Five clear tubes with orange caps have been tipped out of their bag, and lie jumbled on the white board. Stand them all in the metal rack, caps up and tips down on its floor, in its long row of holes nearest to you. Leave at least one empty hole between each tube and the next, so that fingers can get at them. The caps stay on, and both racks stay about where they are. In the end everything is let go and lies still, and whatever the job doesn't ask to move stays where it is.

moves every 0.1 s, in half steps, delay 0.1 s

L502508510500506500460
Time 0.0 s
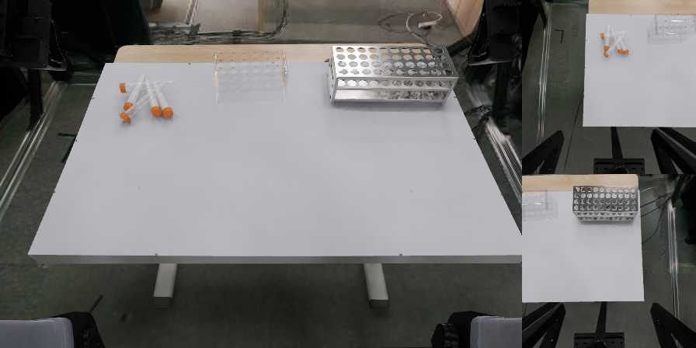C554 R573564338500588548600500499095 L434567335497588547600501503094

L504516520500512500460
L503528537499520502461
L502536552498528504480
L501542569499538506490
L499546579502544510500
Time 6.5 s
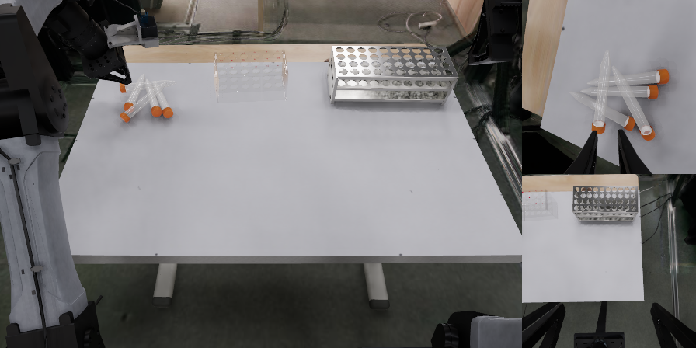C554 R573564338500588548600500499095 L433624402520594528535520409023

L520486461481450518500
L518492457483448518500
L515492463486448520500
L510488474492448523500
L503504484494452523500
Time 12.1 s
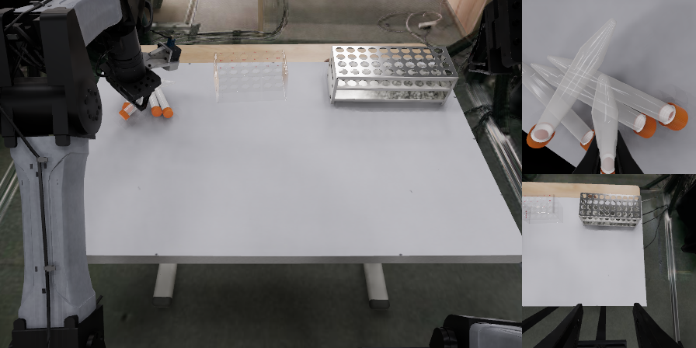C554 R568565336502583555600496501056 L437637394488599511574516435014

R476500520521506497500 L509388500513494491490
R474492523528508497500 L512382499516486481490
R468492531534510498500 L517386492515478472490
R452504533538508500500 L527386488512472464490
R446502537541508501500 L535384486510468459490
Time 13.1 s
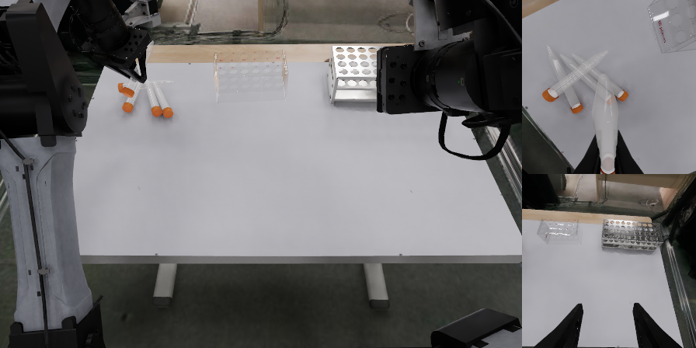C554 R546576342501564577600494503056 L444617391515598512592491462014

R449480543548512520500 L595420480496468452490
R447486544545512521500 L599422486496470452490
R443494546544510520500 L599422491496470452490
R443496546541510521500 L598426488494470451490
R443498542539510525500 L596428487491470452490
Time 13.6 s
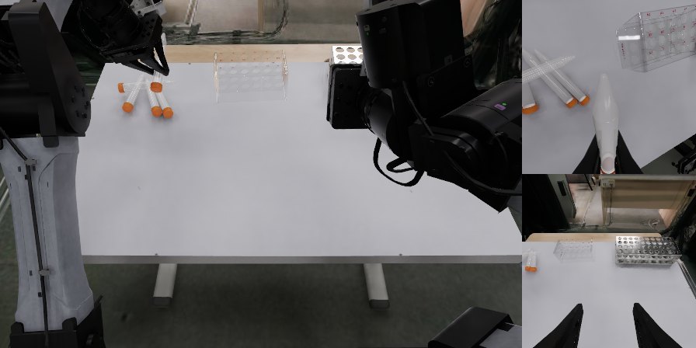C554 R533583347498548588600501502056 L457613388536593511593465485014

R445486538540508527500 L594428486489472453490
R446478535542508533500 L594424493489474453490
R449476534541506535500 L595426491487474452490
R448476531540506536500 L594428488484476453490
R450478532539504536500 L594430486481478451490
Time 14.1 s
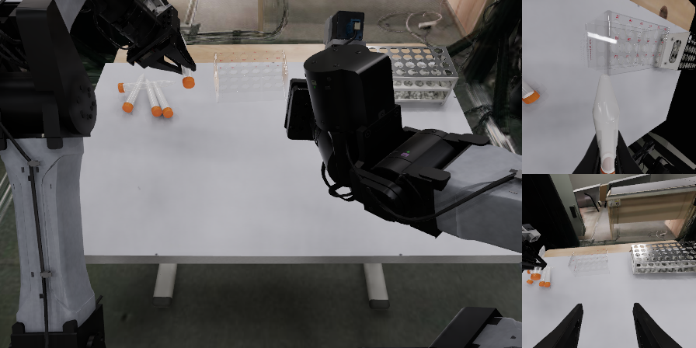C554 R522589353493533594599511503056 L471610386556583507582444509014

R451476535538502537500 L595424489481478451490
R453478535536500541500 L594426488478480452490
R451478535535496543500 L592430487475482453490
R461478537533494542500 L591430489473484454490
R469476539532494539500 L590438487470484455490
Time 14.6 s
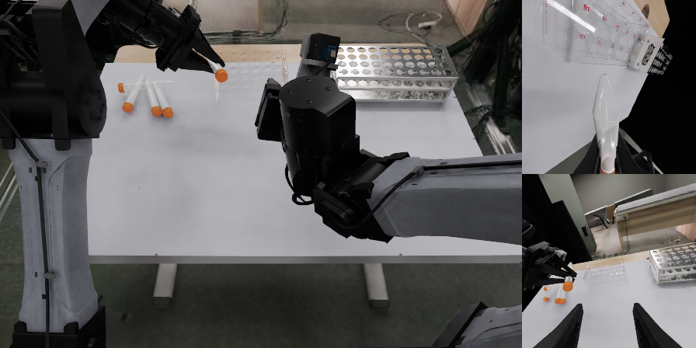C554 R513594359488517598596526507056 L485607385573569503564431533014

R478468538529494538500 L586448487467486456490
R482464534526494534500 L578458488468490461490
R490460526522496528500 L561454491478494468490
R489460524520496524500 L554458494482496472490
R489464524519496522500 L547468493483498475490
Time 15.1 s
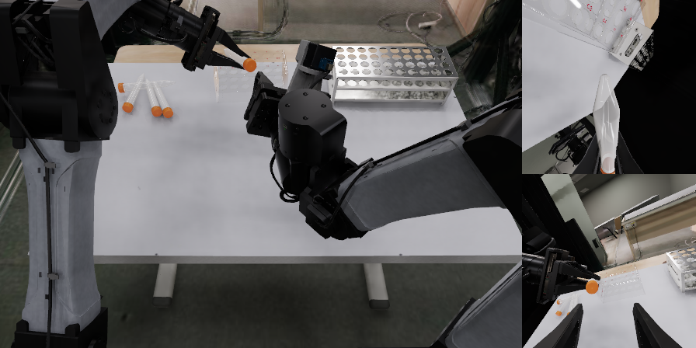C554 R509595364484505599591539513056 L496604384584554499547429553014

R491468524516496518500 L545476492484498477490
R491476524513498515500 L544480490485500480490
R492478523510498511500 L540482490486502483490
R491478520508498510500 L535476492490502484490
R496484514506500507500 L524480496494502489490
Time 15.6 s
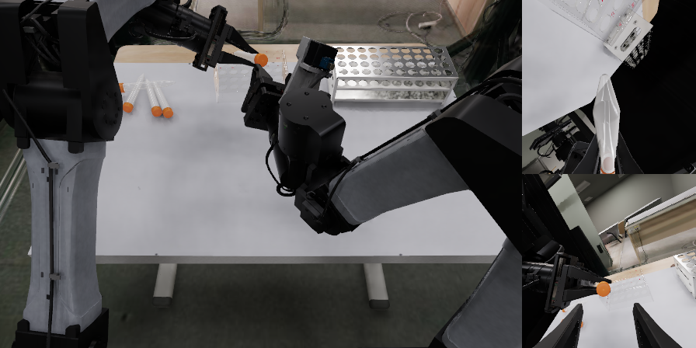C554 R508595367483500599589544515056 L501603384588548497539432562014

R500490509505502504500 L516484499500502491490
R501492507 L514484498503504493490
R501490507 L515484496503504493490
R499490506 L515484496502504492490
R499488506 L515484496501504494490
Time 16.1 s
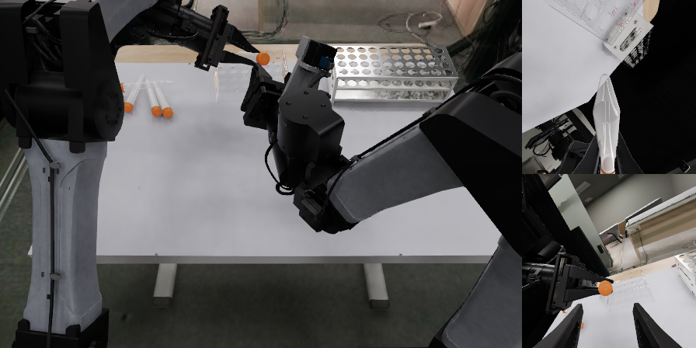C554 R508595368483499599588544515056 L502603384588547497538432563014

R499488506 L516484494501504494490
R499490506 L516484494501504494490
R499490506 L516482494503506493490
R499490506 L516482494503506493490
R499490506 L516482494503506493490
R499490506 L516480494503506493490
R499490506 L516478494503506493490
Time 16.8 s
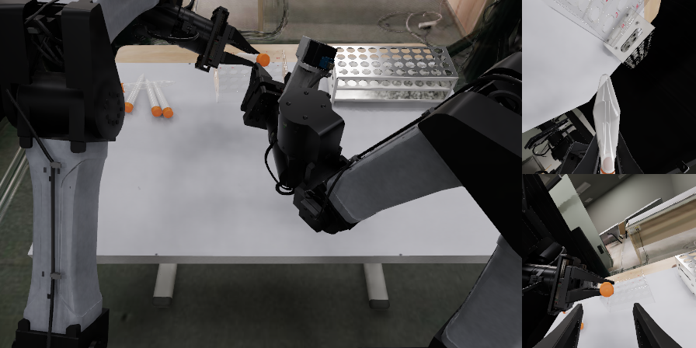C554 R508595368483499599588544515056 L502603384588547497538433564014

R499488506 L516478494503506493490
R500490504 L516476494503506493490
R501494503 L514476493503506493490
R501496503 L514476493505506494490
R501496503 L514476493505506494490
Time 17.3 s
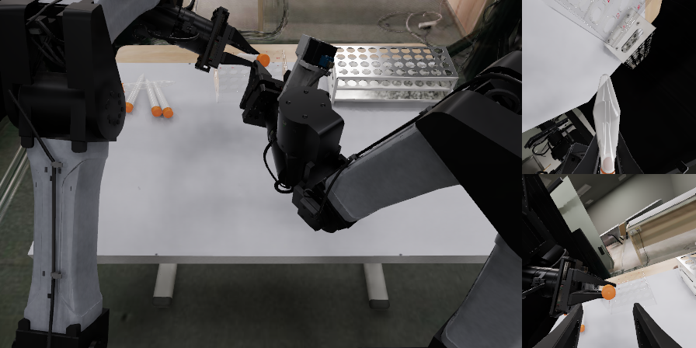C554 R508594368483498599588545516056 L502604384588547496538434565014

R501496503 L514476493505506494490
R501496503 L514476493505504494490
R501496503 L516476494505504494490
R501496503 L514476493505506494490
L514476493505506494490
L515476492503506493490
L514476493505506494490
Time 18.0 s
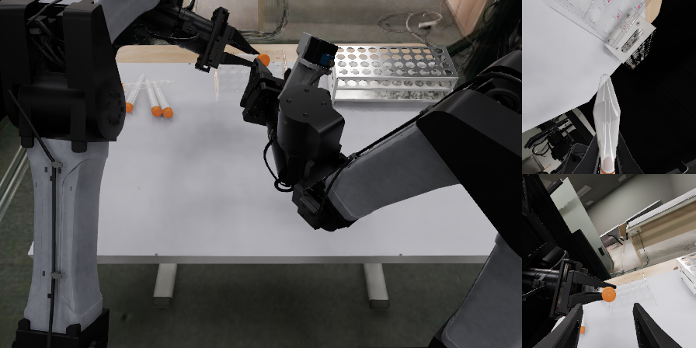C554 R508594369484497599588545516056 L502604384588547496538434565014

L514476493505506494490
R495498511501498503500 L508488497503502497490
R488498521503494503500 L500500500500500500490
R486504531501494503500
R482510534499494502500 L503498497
R481516535497492501500 L505498498
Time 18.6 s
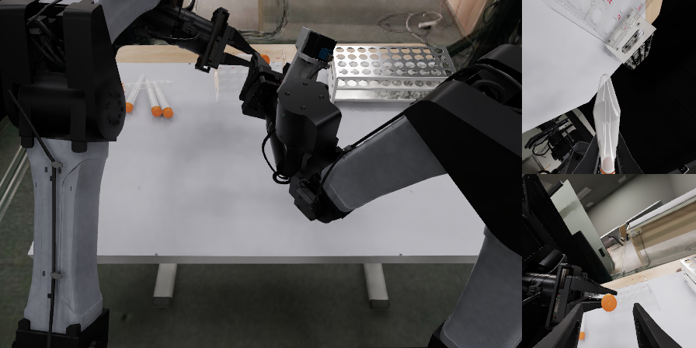C554 R507593373484496599587546516056 L502604384588547497538434565014

R480520539496492500500 L506496496
R483520536496492498500 L506496496
R483520532495492497500 L506496496
R485516524495494497500 L506496496
R487514518495494497500 L505496498
